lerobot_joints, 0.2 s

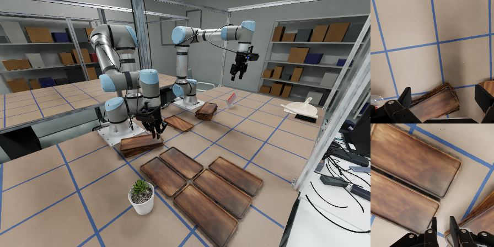R joints 75 -99 126 -118 -90 48, 409 -344 155, 0 0 -100, -89 -46 0, 22. L joints -86 -91 -87 -92 88 12, 505 267 354, -6 -4 -100, -12 -99 5, 87. Camera 958 -691 592, -61 62 -50, 72 70 0
{"right_j1.pos": 75.0, "right_j2.pos": -99.2, "right_j3.pos": 125.7, "right_j4.pos": -117.7, "right_j5.pos": -89.7, "right_j6.pos": 47.5, "right_grip.pos": 25, "left_j1.pos": -86.1, "left_j2.pos": -90.8, "left_j3.pos": -87.0, "left_j4.pos": -92.3, "left_j5.pos": 88.2, "left_j6.pos": 11.8, "left_grip.pos": 100}

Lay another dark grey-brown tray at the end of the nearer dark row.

{"right_j1.pos": 67.3, "right_j2.pos": -112.4, "right_j3.pos": 132.0, "right_j4.pos": -110.7, "right_j5.pos": -89.6, "right_j6.pos": 68.8, "right_grip.pos": 25, "left_j1.pos": -86.1, "left_j2.pos": -90.8, "left_j3.pos": -87.0, "left_j4.pos": -92.3, "left_j5.pos": 88.2, "left_j6.pos": 11.8, "left_grip.pos": 100}
